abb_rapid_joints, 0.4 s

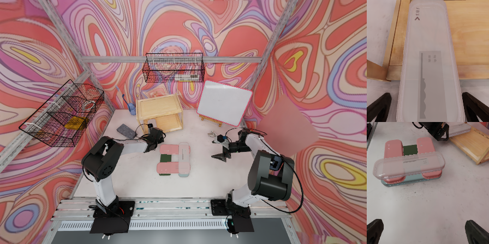R joints -18 93 59 -65 -57 -100, 275 -243 137, 17 83 -53, 98 -21 -1, 92. L joints -30 113 59 2 -32 -33, 433 160 28, 71 20 -68, 26 -97 -2, 92. Camera -50 -58 795, 63 -1 -77, -1 -100 0
T_ROB_R: MoveAbsJ [-17.6,93.3,58.6,-64.9,-57.4,-100.3], vmax, fine, tool0;
T_ROB_R: g_MoveTo 92.0;
T_ROB_L: MoveAbsJ [-29.6,113.1,58.9,1.7,-32.0,-33.1], vmax, fine, tool0;
T_ROB_L: g_MoveTo 92.3;

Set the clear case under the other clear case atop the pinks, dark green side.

T_ROB_R: g_MoveTo 93.0;
T_ROB_L: MoveAbsJ [-29.4,113.2,59.8,2.2,-31.8,-33.0], vmax, fine, tool0;
T_ROB_L: g_MoveTo 92.9;
